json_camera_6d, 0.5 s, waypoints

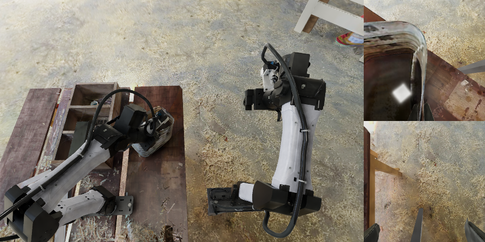R 263 -64 678, -2 0 100, 100 -1 2, 92. L -96 53 778, 49 5 87, 60 70 -38, 4. Camera 866, 0 -47 -88
{"right": {"position": [0.263, -0.064, 0.678], "rotation": [-0.011, -1.000, -0.004, 1.000, -0.011, 0.022], "gripper": 0.092}, "left": {"position": [-0.096, 0.053, 0.778], "rotation": [0.632, -0.709, -0.313, 0.603, 0.704, -0.375], "gripper": 0.004}}

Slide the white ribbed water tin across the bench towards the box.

{"right": {"position": [0.263, -0.064, 0.678], "rotation": [-0.011, -1.000, -0.006, 1.000, -0.011, 0.022], "gripper": 0.092}, "left": {"position": [-0.099, 0.059, 0.785], "rotation": [0.633, -0.701, -0.329, 0.585, 0.711, -0.389], "gripper": 0.000}}
